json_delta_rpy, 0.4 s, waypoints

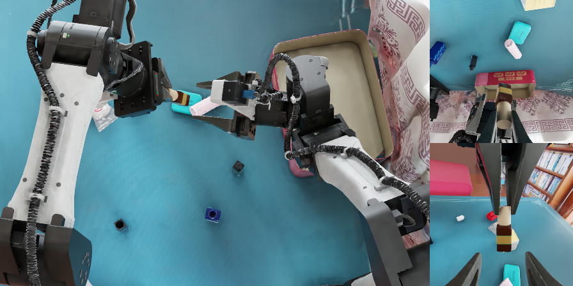R 338 23 170, 22 95 -21, 97 -19 14, 49. L 346 81 205, 2 -47 -88, 100 2 2, 16. Camera 60 19 1058, 23 -1 -97, -6 -100 0

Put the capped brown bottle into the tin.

{"right": {"position": {"x": 6.6, "y": 13.9, "z": 0.7}, "rotation": {"roll": 0.1, "pitch": -0.8, "yaw": -2.4}, "grip": 0.53}, "left": {"position": {"x": 0.5, "y": -0.1, "z": 0.2}, "grip": 0.00}}
